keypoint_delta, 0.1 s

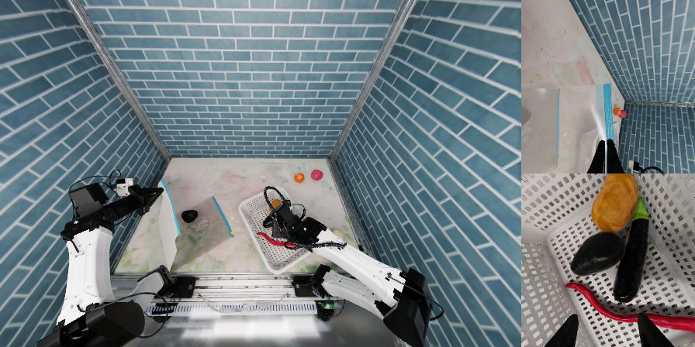R 89 681 261, -16 88 44, 98 18 1, 53. L -388 516 341, 44 40 81, 37 -90 24, 3. Camera 801, 0 77 64, 100 -1 0

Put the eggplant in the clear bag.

R477523471568498543558477511 L500500500499504499502496501
